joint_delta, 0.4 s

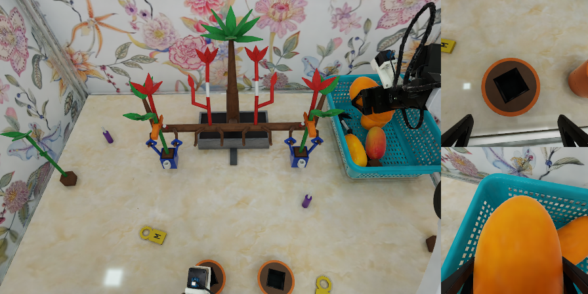R joints -12 128 112 -34 -20 -21, 583 -367 138, 66 21 -72, 29 -96 -1, 82. L joints -99 85 48 -55 -43 -96, 76 66 83, 68 -8 -73, -8 -100 3, 93. Camera -2 -1 710, 59 7 -80, 4 -100 -5

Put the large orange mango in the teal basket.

R499560463597494493495 L500500498485488499500
